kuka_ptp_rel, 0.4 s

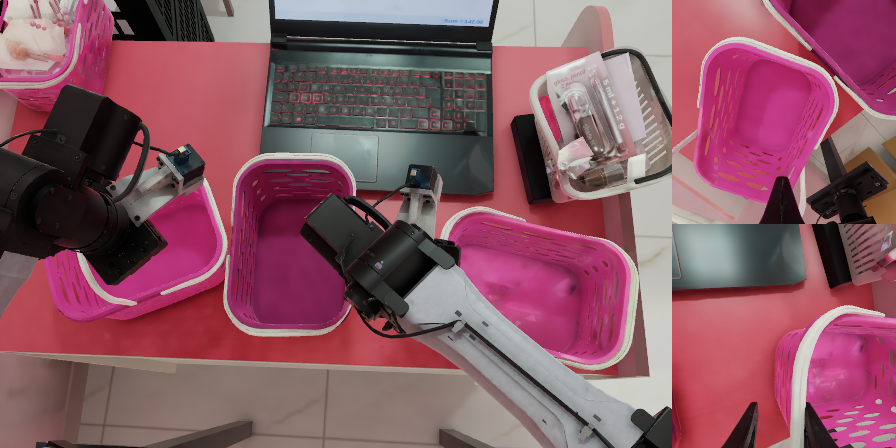R joints 46 105 88 -73 30 54, 296 -122 140, 37 -35 -86, -19 -94 29, 33. L joints -19 93 99 -89 -3 29, 287 219 225, 12 1 -99, -73 -67 -10, 0. Camera 133 -35 845, 28 5 -96, 4 -100 -4

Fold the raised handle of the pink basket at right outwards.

R: PTP_REL {A1 -0.44, A2 -1.12, A3 4.46, A4 -4.62, A5 -0.59, A6 -1.87}
R: GRIP(32.0)
L: PTP_REL {A1 8.10, A2 1.93, A3 5.19, A4 -1.14, A5 2.08, A6 18.76}
